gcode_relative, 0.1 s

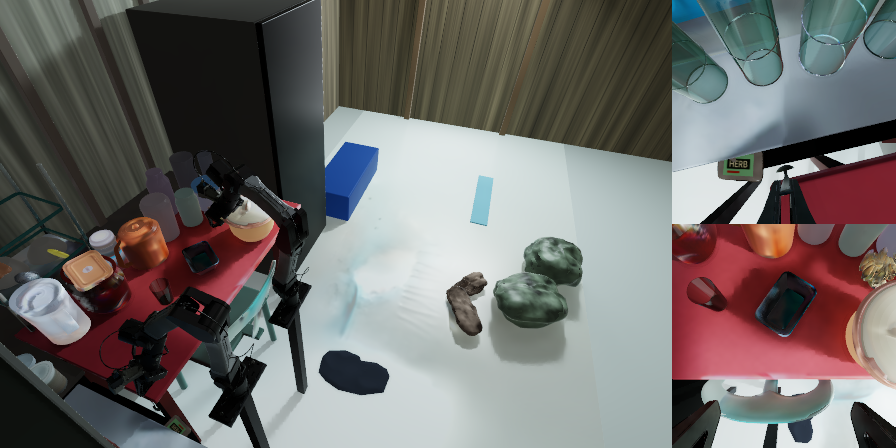R 275 -222 325, 51 -1 -86, 0 -100 1, 92. L 249 314 58, 8 61 -79, 98 -21 -6, 8. Camera -483 551 1176, 28 -69 -66, -93 -37 0

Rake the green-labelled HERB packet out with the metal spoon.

T2 G91 G1 X4.3 Y0.5 Z16.4 A0.0 B0.0 C0.0 S0.0
